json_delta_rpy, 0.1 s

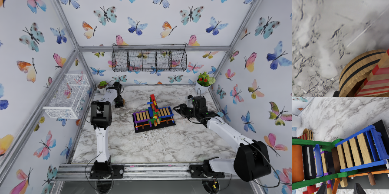R 344 -144 173, 56 58 -59, -6 -68 -73, 32. L 479 282 29, 17 0 -99, 95 26 17, 5. Camera -117 68 881, 63 0 -78, -1 -100 0

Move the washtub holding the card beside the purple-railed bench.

{"left": {"position": {"x": -0.1, "y": 1.1, "z": 3.5}, "grip": 0.02}}
